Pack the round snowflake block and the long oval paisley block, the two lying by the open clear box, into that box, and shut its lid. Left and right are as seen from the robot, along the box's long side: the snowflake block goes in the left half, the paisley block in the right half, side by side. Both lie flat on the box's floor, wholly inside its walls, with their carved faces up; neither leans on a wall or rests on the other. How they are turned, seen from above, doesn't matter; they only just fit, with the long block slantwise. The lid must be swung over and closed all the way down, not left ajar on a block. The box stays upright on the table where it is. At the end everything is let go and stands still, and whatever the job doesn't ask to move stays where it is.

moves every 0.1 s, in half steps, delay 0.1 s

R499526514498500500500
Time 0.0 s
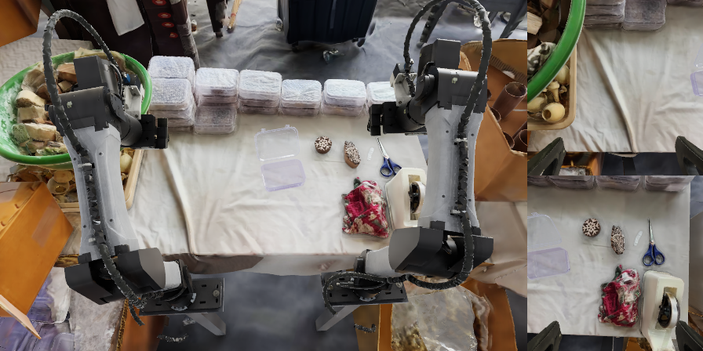C559 R571643367495588547600503505093 L431643361499588548600501501093

R500552528494498500500
R500550530
R499552540498498498500
R498554550500498498500
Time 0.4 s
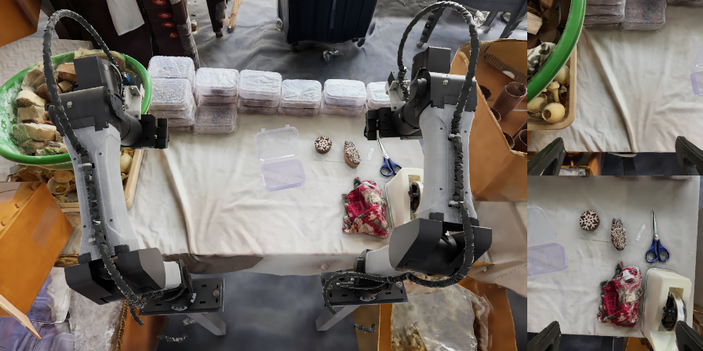C559 R571650369495591542600503505093 L431643361499588548600501501093

R496566554498498498500
R498574560496498498500
R500574560496498498500
R500572560498498498500
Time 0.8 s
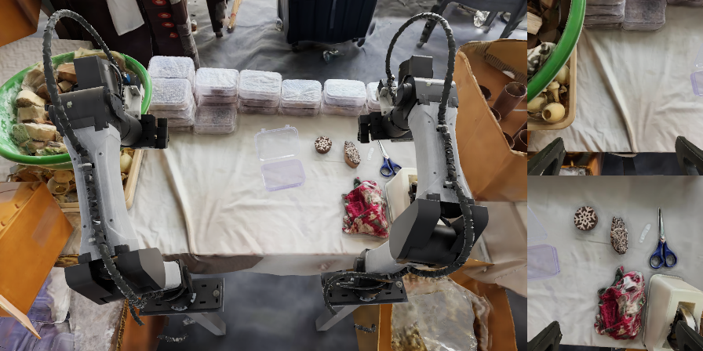C559 R570662375494593537600503507093 L431643361499588548600501501093

R500570560498498498500
R498572560498498498500
R498572558498498498500
R498574558498498498500
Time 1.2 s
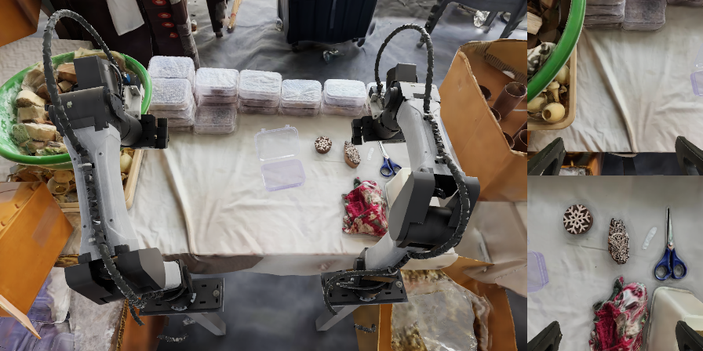C559 R570675382495594533600503508093 L431643361499588548600501501093

R498576556498498500500
R496576556496498500500
R496578556496498500500
R494574552496498498500
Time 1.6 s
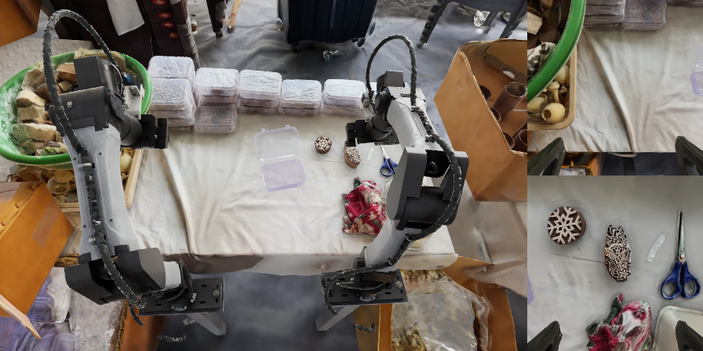C559 R571687389494596529600503509093 L431643361499588548600501501093

R497564548
R495550540498498498500
R497540536
R496532530
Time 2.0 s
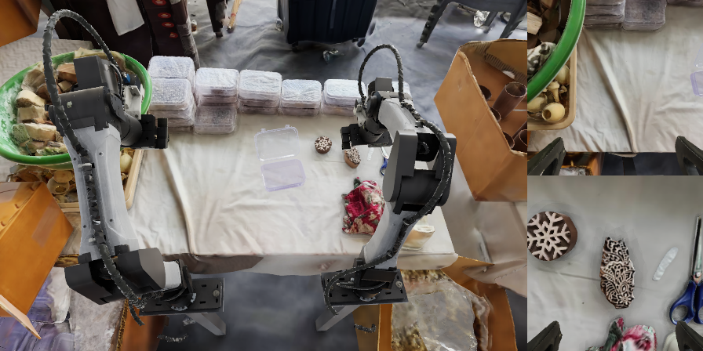C559 R570698395495597525600503510093 L431643361499588548600501501093

R496522530502500500500
R496514528
R496512526502500500500
R496512524
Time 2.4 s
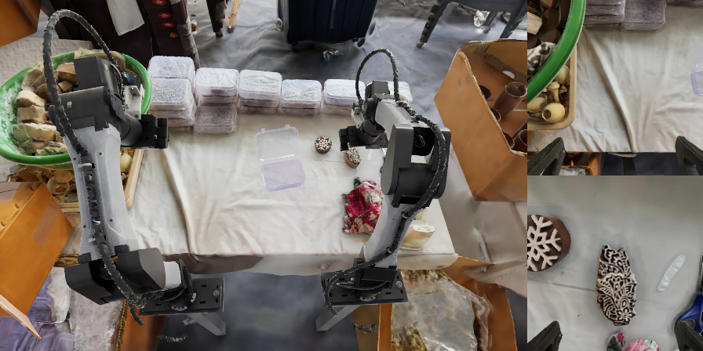C559 R571703397495597524600503510093 L431643361499588548600501501093

R494512524500498500500
R494512522
R495510520
R495506514
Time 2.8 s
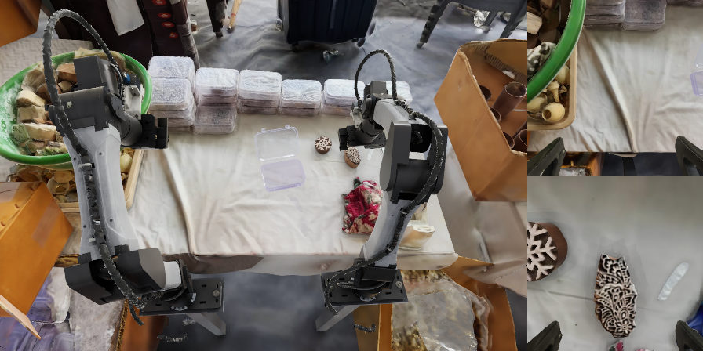C559 R571705399495597523599503510093 L431643361499588548600501501093

R495502512
R495500512
R495500512
R495500510
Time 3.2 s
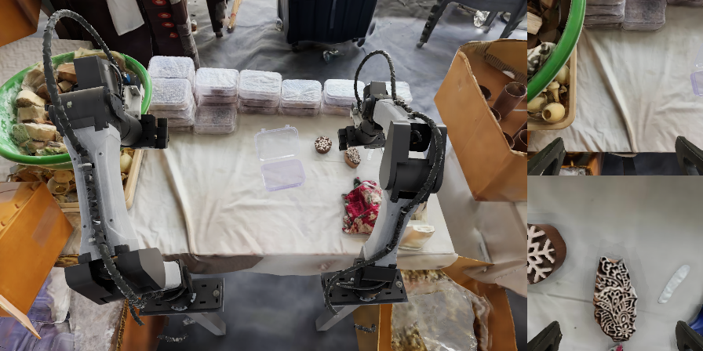C559 R571706399495597523599503510093 L431643361499588548600501501093

R493500510
R495500508
R496500506
hold
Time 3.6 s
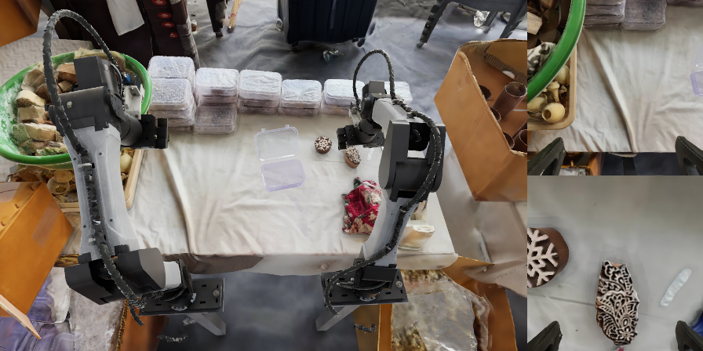C559 R570706400495597524599503510093 L431643361499588548600501501093

hold
hold
hold
R500514498498500500474
R498528496498500500474
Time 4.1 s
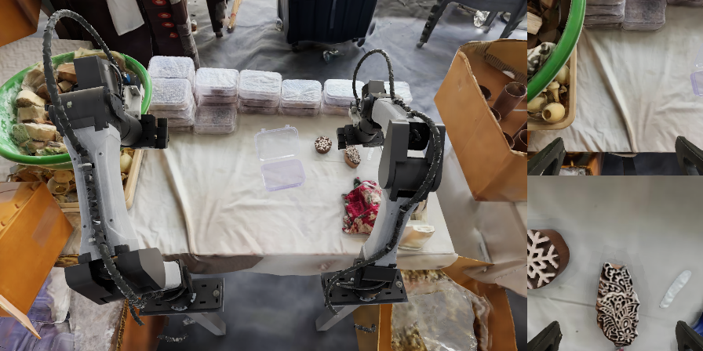C559 R570706401495597524599503510088 L431643361499588548600501501093

R498536496498500500486
R498532494
R499532490
R499528492
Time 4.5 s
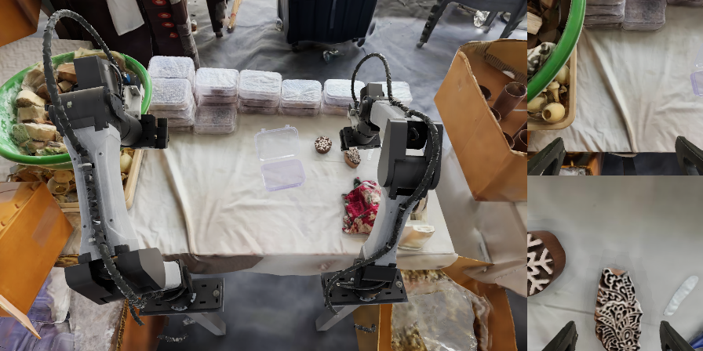C559 R570709401495597524599503511068 L431643361499588548600501501093

R499530490
R499532490
R499532490
R499530490
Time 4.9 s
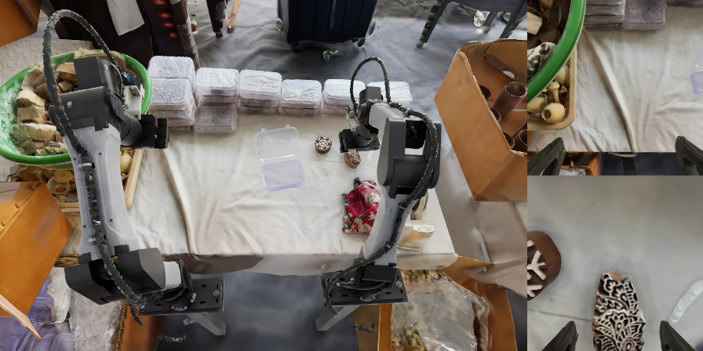C559 R570712401495597524599503511068 L431643361499588548600501501093

R501524490
R499518488
R499514488
R499512488
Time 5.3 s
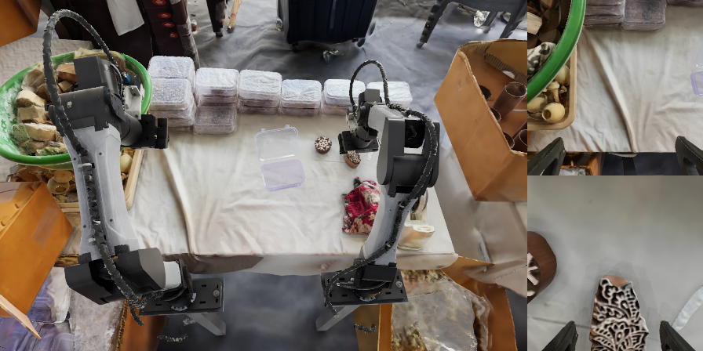C559 R570714402495597525599503511068 L431643361499588548600501501093

R499512486
R499512486
R501510488
R500504494
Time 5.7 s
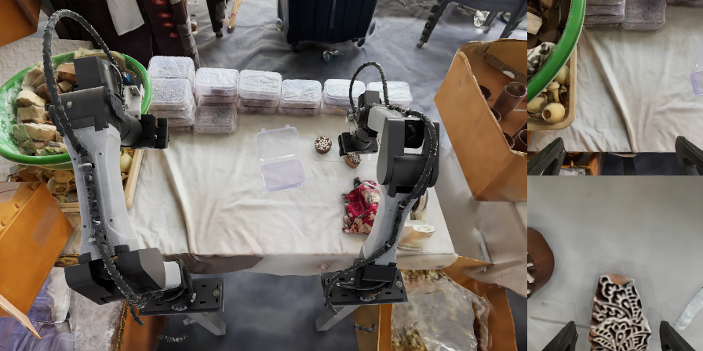C559 R569715401495597523599503511068 L431643361499588548600501501093

hold
hold
R500500498500500500467
R500500498500500500467
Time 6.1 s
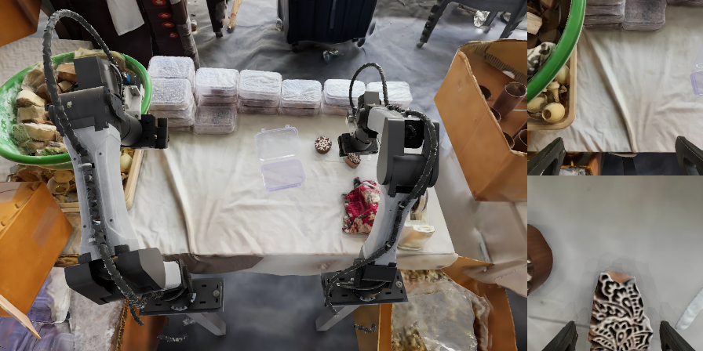C559 R569715400495597523599503511061 L431643361499588548600501501093

R500500500500500500483
R500500500500500500493
R500498500500500500493
R500498500500500500493
R496464498
R494430498
R469414488502488500490
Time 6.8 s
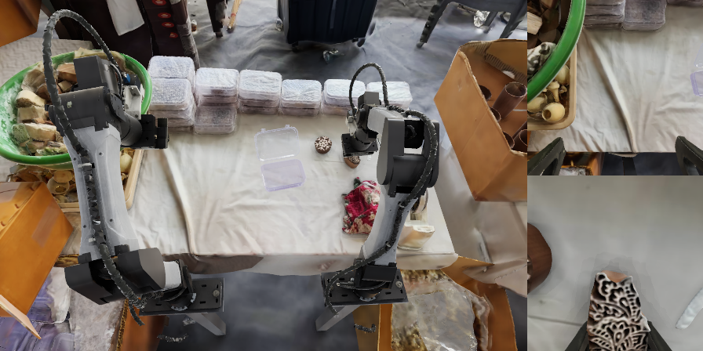C559 R569715399495597522599503510043 L431643361499588548600501501093

R447400486506476500490
R424416474508464501490
R414440472506458500490
R426464473504462500490
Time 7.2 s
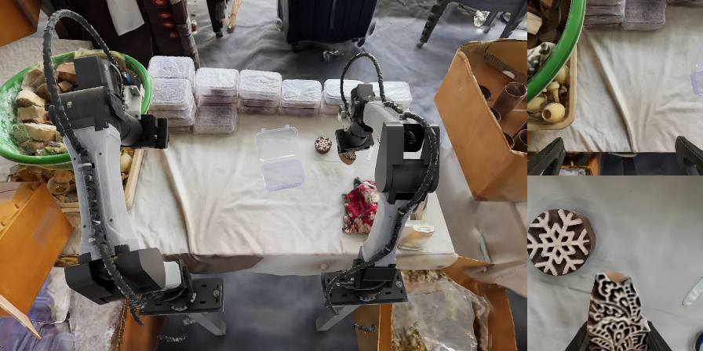C559 R562706397494597522598502521043 L431643361499588548600501501093

R424480466502462502490
R424482464502462502490
R428476469504464504490
R422470472506460504490
